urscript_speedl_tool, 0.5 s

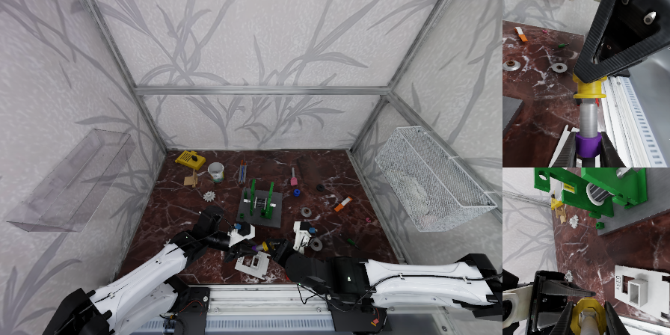R 69 608 182, -56 54 63, 57 80 -18, 29. L 10 645 178, 92 38 -11, -4 -20 -98, 21. Camera 800, 0 77 64, 100 0 0

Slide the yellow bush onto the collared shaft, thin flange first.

speedl(in_tool([-0.024, 0.001, 0.025, 0.00, 0.00, 0.00]), a=5) # right
rq_move(204) # right
speedl(in_tool([0.002, -0.001, 0.000, 0.00, 0.01, 0.01]), a=5) # left
rq_move(225) # left
